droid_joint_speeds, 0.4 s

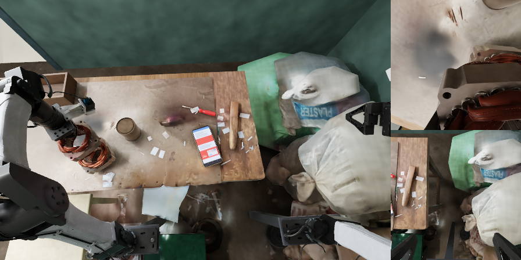R joints -12 77 98 -83 -7 -11, 280 -347 321, 48 2 -88, 2 -100 -2, 95. L joints 24 113 100 -74 -4 77, 351 480 139, 2 9 -100, -80 -60 -7, 31. Camera 113 78 727, 35 -2 -94, -5 -100 0

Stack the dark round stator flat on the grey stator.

[0.00, 0.00, 0.00, 0.00, 0.00, 0.00, 0.00, 0.00, 0.03, 0.02, 0.02, -0.02, -0.01, 1.00]
